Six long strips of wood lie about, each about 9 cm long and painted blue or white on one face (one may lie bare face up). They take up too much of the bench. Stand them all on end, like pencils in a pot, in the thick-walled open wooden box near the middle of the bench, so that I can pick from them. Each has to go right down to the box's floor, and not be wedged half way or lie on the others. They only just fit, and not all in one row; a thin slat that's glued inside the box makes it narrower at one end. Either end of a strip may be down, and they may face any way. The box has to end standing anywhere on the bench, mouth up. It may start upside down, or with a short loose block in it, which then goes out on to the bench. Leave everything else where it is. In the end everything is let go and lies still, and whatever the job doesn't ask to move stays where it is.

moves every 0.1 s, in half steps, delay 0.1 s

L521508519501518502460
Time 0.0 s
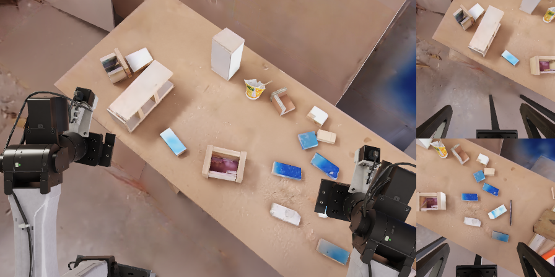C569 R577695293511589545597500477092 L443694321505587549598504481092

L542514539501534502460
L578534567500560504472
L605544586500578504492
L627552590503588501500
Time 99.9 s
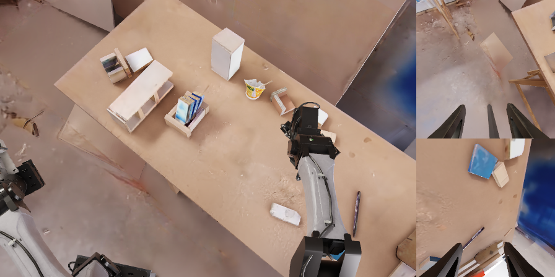C569 R584741319549586512566455560057 L393721309471583548587502549057

R519538334451450533500
R504540334457448537500
R483542336463448541500
R469544337467448546500
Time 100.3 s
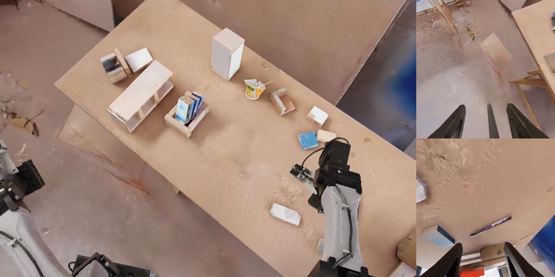C569 R588751293533594498558481579057 L393721309471583548587502549057

R467534364477462538500
R468524388483476531500
R475506430491484519500
R480496456495488513500
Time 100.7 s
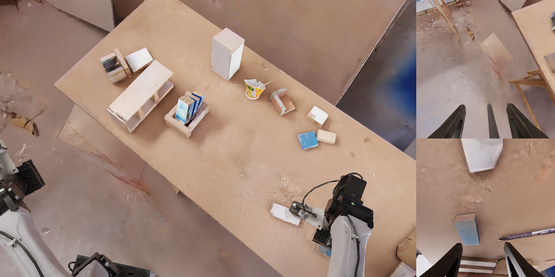C569 R586757276519598491550498586057 L393721309471583548587502549057

R485488474498490510500
R485488476497494508500
R485488476497496508500
R487488475496496506500
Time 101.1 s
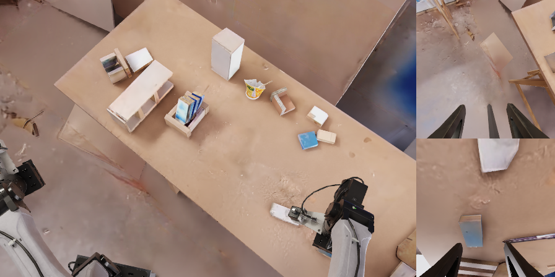C569 R585757275518598492548498588057 L393721309471583548587502549057

R488490477496498506500
R490496480495498504500
R492500486
R495502493
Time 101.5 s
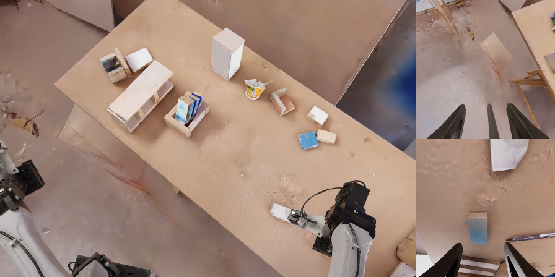C569 R584756273516598491547501588057 L393721309471583548587502549057

hold
hold
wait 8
R499518498
R497536493
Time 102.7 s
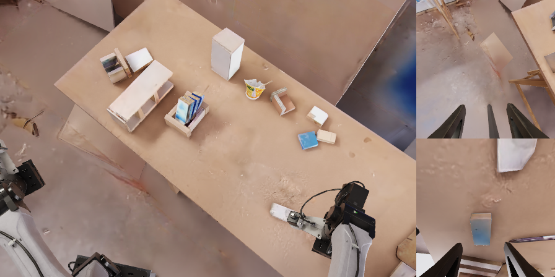C569 R583756272515598490546502589057 L393721309471583548587502549057

R497550493
R502552504
R508550514507500497500
R510550518507500497500
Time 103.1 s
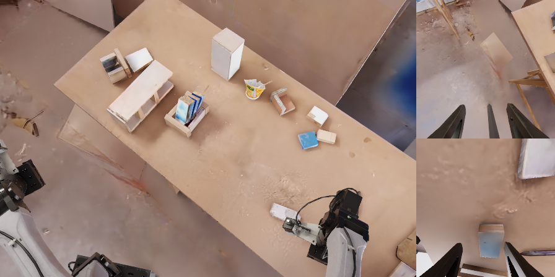C569 R582763269515598489546503588057 L393721309471583548587502549057

R510538518
R509524516
R509512516
R506512510
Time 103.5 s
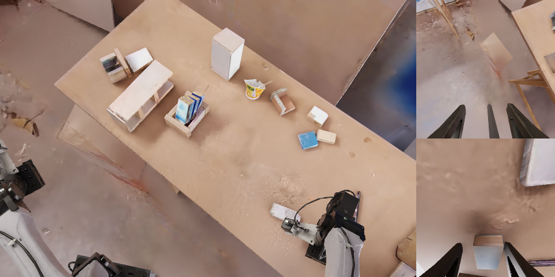C569 R582767270516598491547501588057 L393721309471583548587502549057

R503512507
R502512506
R502510504
R502506504
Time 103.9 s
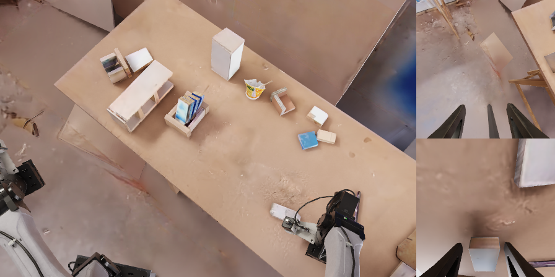C569 R583768271516598491547501588057 L393721309471583548587502549057

hold
hold
hold
hold
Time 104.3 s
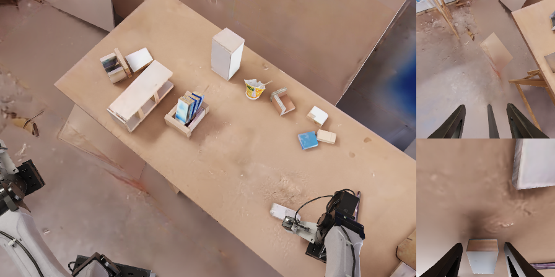C569 R583768271516598491547500588057 L393721309471583548587502549057

R499500498500500500468
R499500498500500500468
R499500498500500500483
R499500498500500500489
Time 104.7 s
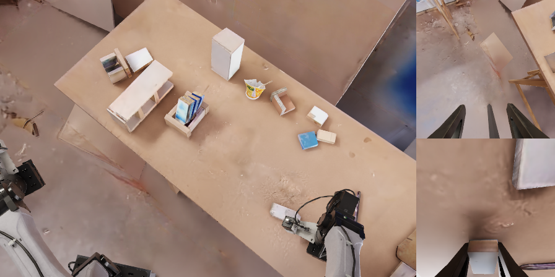C569 R583768271516598491547500588037 L393721309471583548587502549057

R493472488494500502489
R488444477489500505489
R496410500490516491490
R506382530496532476490
R508382586512552452490
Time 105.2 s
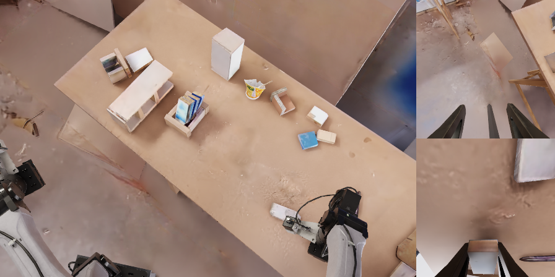C569 R582757276518598491552498585036 L393721309471583548587502549057

R505396615520568433490
R484416628530572431490
R472424629539572434490
R453420621554566438490
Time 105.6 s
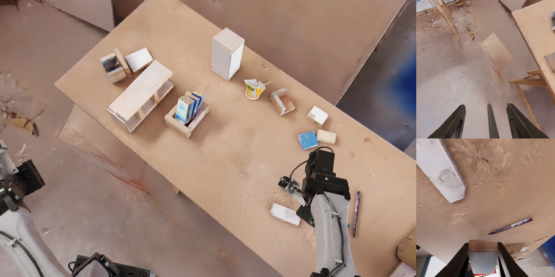C569 R577748296539592495566475571036 L393721309471583548587502549057

R440416621563560443490
R423418610572554450490
R412422606577550455490
R398424593582544463490
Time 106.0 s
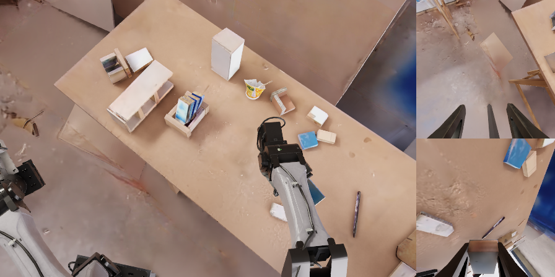C569 R562740317557581511570444545036 L393721309471583548587502549057

R388424586586538468490
R378424571590534477490
R370424563595530484490
R363428555598526496490
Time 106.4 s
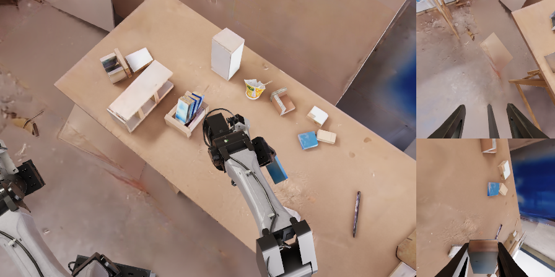C569 R539733330565568532569429511036 L393721309471583548587502549057

R355432552602522505490
R352442560606518514490
R352448571608516520490
R351458590614516528490
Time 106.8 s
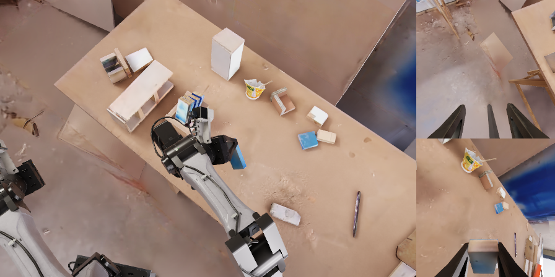C569 R511729339562553557575438476036 L393721309471583548587502549057

R350464604617516536490
R352468597621520545490
R349468585625522554490
R372476556604518547490
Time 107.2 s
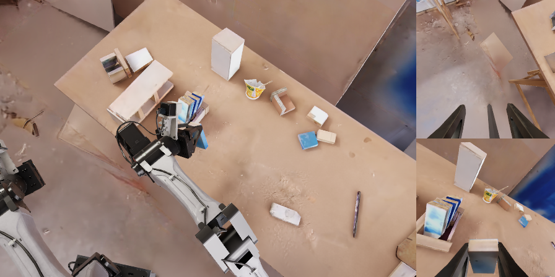C569 R490732352557537573582466453036 L393721309471583548587502549057

R396484531581514538490
R440474512558512524490
R470460506544512516490
R490454502532512510490
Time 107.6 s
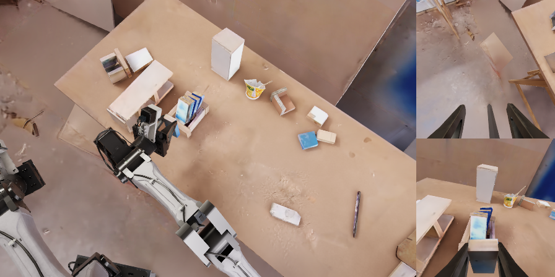C569 R478735356554526580584490447036 L393721309471583548587502549057

R495458498526512506490
R497462497524510505490
R498466494520510502490
R498476494515508500490
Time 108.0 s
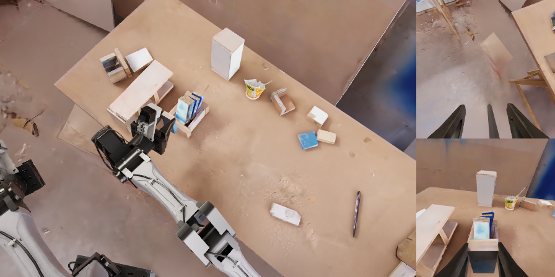C569 R478732356555523580583496444036 L393721309471583548587502549057

R497482493513506499490
R498488494508504499490
R498496496
hold
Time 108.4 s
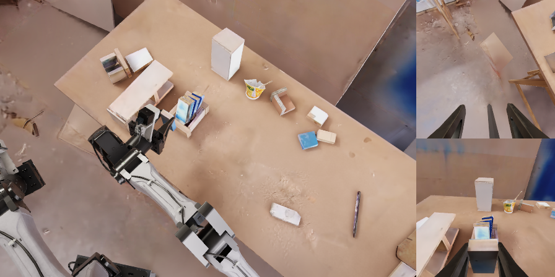C569 R477729355557518580581500442036 L393721309471583548587502549057

R503504501
R501504502
R501504502
R501504502
R501504502
R500504500
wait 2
R509504516499500498490
R518504534500502496490
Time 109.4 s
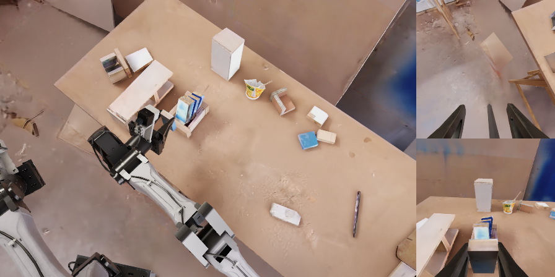C569 R477729355557517580581500442036 L393721309471583548587502549057

R526502552504502494490
R534500566506504493490
R535516553504504494490
R527528534
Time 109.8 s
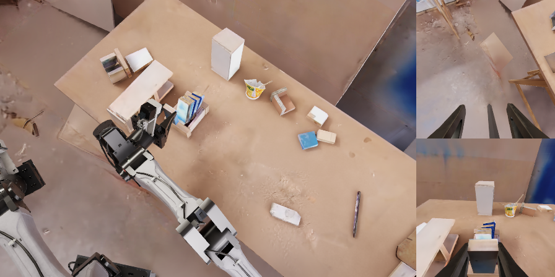C569 R481730363559514579580501440036 L393721309471583548587502549057

R512526514
R503516507
R499502507
R500500504
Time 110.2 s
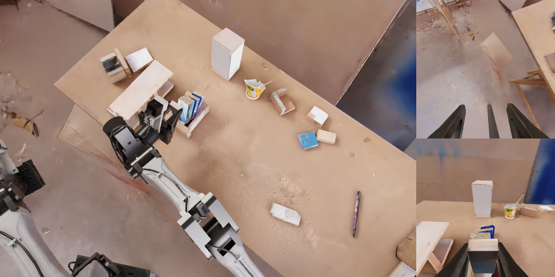C569 R482733364560513579580501439036 L393721309471583548587502549057

R502502504
R502504504
R502504504
R502504504
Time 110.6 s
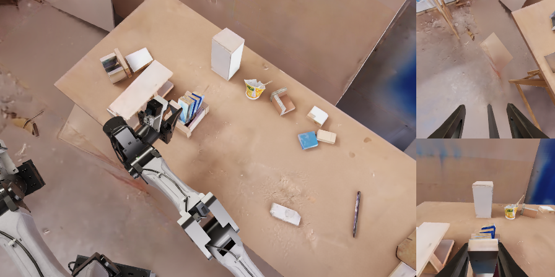C569 R482733364560512579580500440036 L393721309471583548587502549057

hold
hold
hold
R498510501496498502490
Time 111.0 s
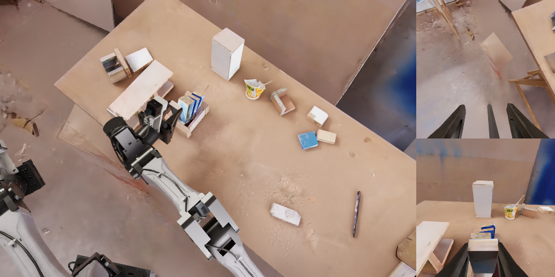C569 R482733365560512579580499440036 L393721309471583548587502549057

R498520501496498500490
R498530501494498496490
R500538500493500494490
R500536500494500496490
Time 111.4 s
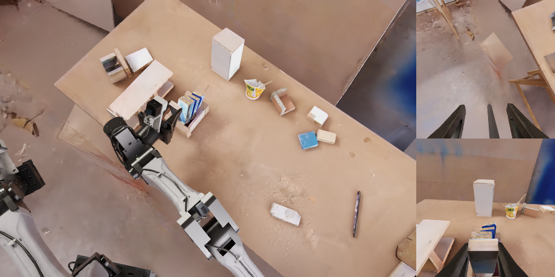C569 R482735365559513580580498440036 L393721309471583548587502549057

R500526500
R500520500
R500520500
R498526501
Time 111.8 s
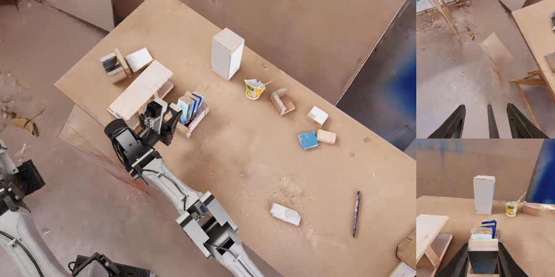C569 R482738365559514579580496441036 L393721309471583548587502549057

R498530501500500500490
R498530501
R498528501502500504490
R498526501
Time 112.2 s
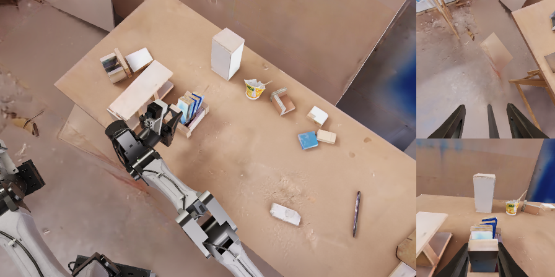C569 R482740365559513579580497441036 L393721309471583548587502549057

R500526500
R500526500
R500526500
R500526500
R500526500
R498526501
R498524501
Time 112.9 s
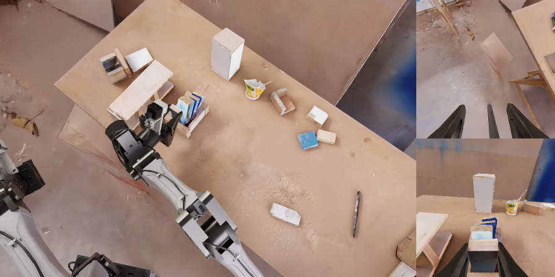C569 R482742365559514579580498440036 L393721309471583548587502549057

R500516500
R500494500
R500478500
R500474500
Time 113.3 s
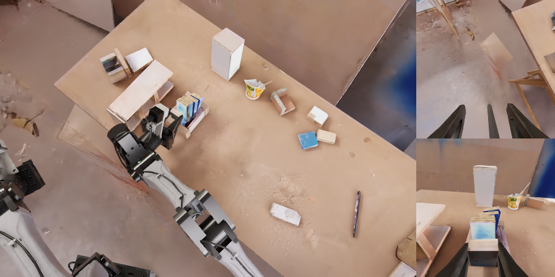C569 R482746365559515579581497441036 L393721309471583548587502549057

R500474500
R500484500
R500492500502504499490
R500498500
R498506501504506498490
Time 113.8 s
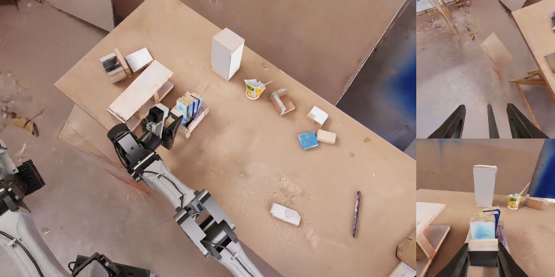C569 R482746365559515579581497441036 L393721309471583548587502549057

R500512500501506497490
R504516498501506497490
R506514498
R506510498
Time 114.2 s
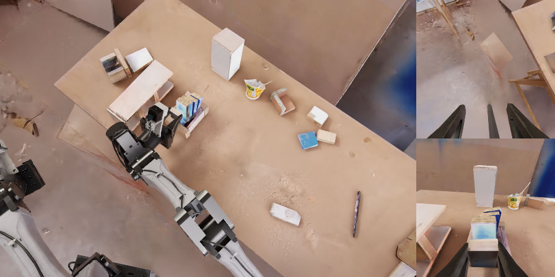C569 R481746365559515579580497440036 L393721309471583548587502549057

R504508498
R504508498
R504506498
R506502498
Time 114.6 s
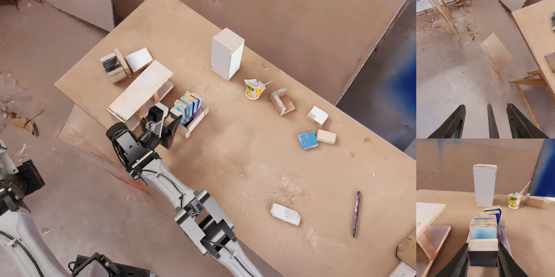C569 R482747365560515579580497440036 L393721309471583548587502549057

R504500498
R503502497
hold
hold
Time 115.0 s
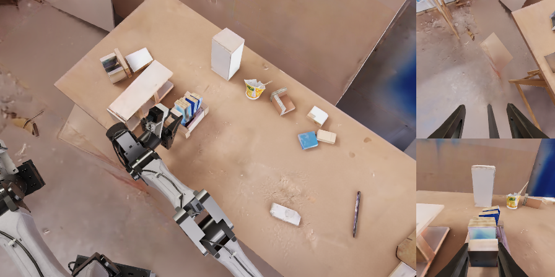C569 R482747365561514578579497439036 L393721309471583548587502549057

hold
hold
R500502500499498498521
R500502500499498498521
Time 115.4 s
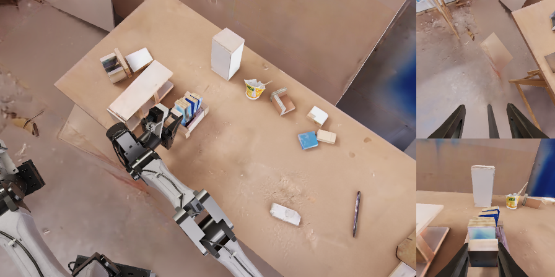C569 R482747365561514578579497439042 L393721309471583548587502549057

R500502500500498500515
R498496501
R488482481500500500500
R479474461498502496500
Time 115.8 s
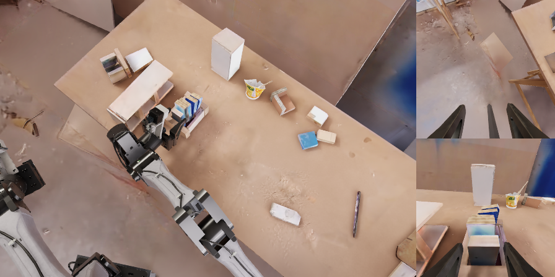C569 R482748365561514578579496439056 L393721309471583548587502549057

R485464448472494484500
R486454441449484471500
R521452437419474458500
R551446435397468452500
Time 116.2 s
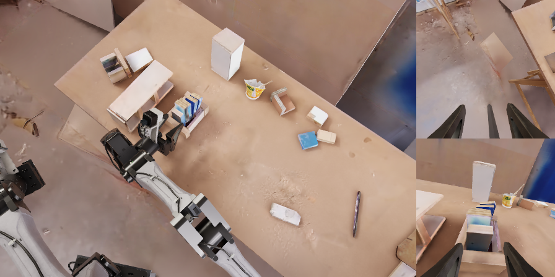C569 R481748358561520577579474444056 L393721309471583548587502549057

R578430417387468454500
R589428402384468455500
R608444381383470458500
R615460365382472461500
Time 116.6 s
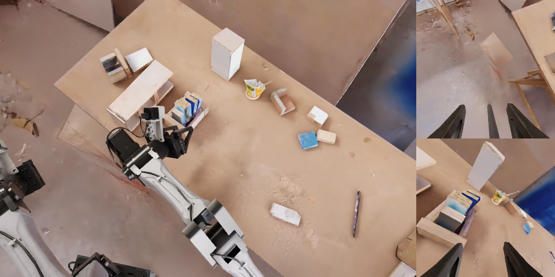C569 R492738347557544569574436479056 L393721309471583548587502549057

R621480365382470467500
R625488369383468473500
R636506389385466479500
R637518408388466486500
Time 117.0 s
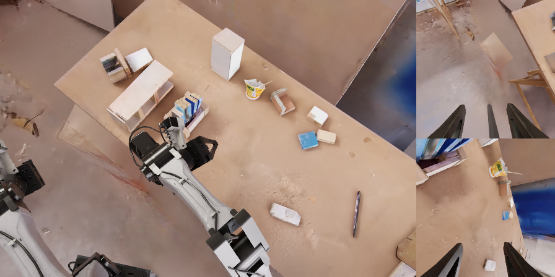C569 R511737331560565547561425526056 L393721309471583548587502549057

R631536419394462496500
R622548425399458508500
R609552413405452522500
R595548410413450534500
